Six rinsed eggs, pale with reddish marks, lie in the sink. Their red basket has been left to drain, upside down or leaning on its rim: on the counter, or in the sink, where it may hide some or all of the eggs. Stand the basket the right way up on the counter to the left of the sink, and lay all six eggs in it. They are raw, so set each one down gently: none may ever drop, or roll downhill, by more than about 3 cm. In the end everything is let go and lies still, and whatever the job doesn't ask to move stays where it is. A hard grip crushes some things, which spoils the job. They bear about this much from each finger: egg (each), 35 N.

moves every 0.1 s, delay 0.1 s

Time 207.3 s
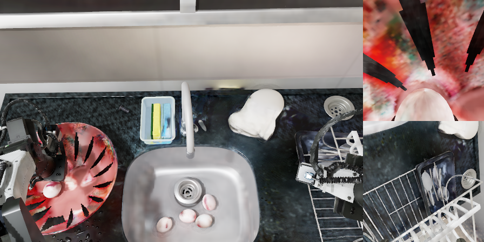C561 R577648302503588548525453585056 L415720333500597524600500497039

L506501503
L506501503
L506501503
L505501502
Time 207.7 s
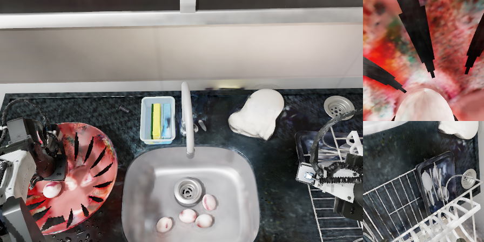C561 R577648302503588548525453585056 L416720333500597525600500497039

L502501501
hold
hold
hold
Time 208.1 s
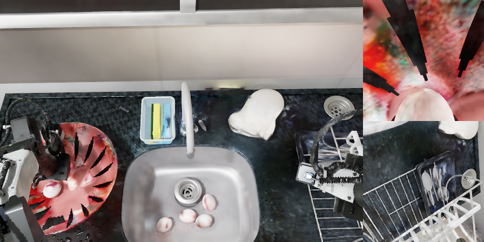C561 R577648302503588548525453585056 L417721333501597525600500498039

L499499500500500500514
L499499500500500500514
L499499500500500500508
hold
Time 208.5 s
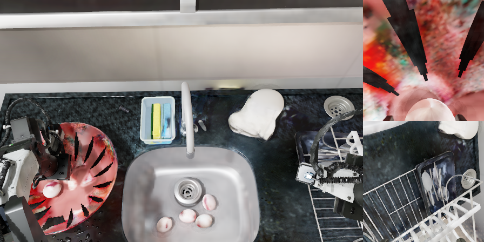C561 R577648302503588548525453585056 L417721333501597525600500498052

hold
hold
L499485499
L499470497
L504449493500504501500
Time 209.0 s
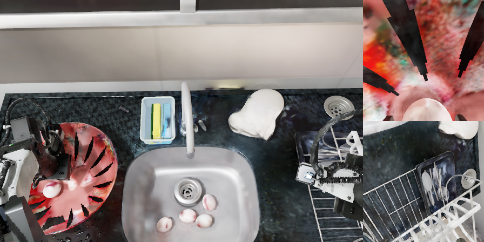C561 R577648302503588548525453585056 L417721333501597525600500498052

L509431489501509502500
L524421480502514502500
L523436482502512502500
L536442477500515501500
